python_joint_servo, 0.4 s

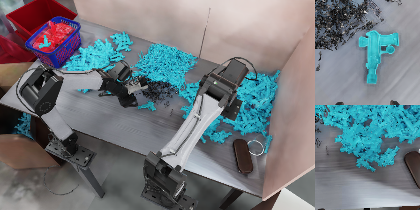R joints -13 76 98 -84 -6 -11, 274 -270 309, 46 3 -89, 0 -100 -3, 92. L joints -20 87 49 -24 12 20, 317 88 67, 35 -33 -88, -67 -74 0, 47. Camera -234 -290 1001, 51 24 -83, 42 -91 0
right.servo_j([-0.225, 1.333, 1.702, -1.468, -0.110, -0.190])
right.gripper.move(0.092)
left.servo_j([-0.344, 1.525, 0.858, -0.420, 0.205, 0.347])
left.gripper.move(0.047)

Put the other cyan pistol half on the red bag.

left.servo_j([-0.411, 1.698, 0.912, -0.271, 0.177, 0.295])
